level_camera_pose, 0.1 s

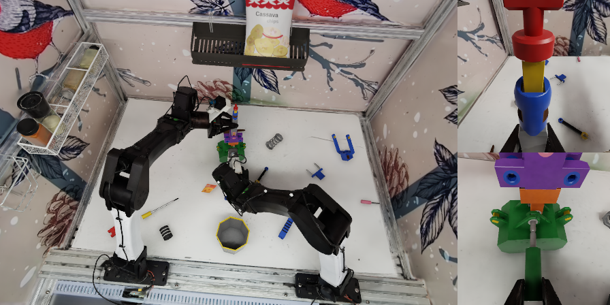R 28 859 466, -3 54 84, 100 -3 6, 15. L 27 700 553, 96 26 11, 9 8 -99, 18. Camera 935, 1 85 53, 100 -1 0
R507715367497554584600497506015 L507675388596526511509508401018

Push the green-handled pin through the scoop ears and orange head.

R508715364496555584600497506000 L507675386596526507506502400000
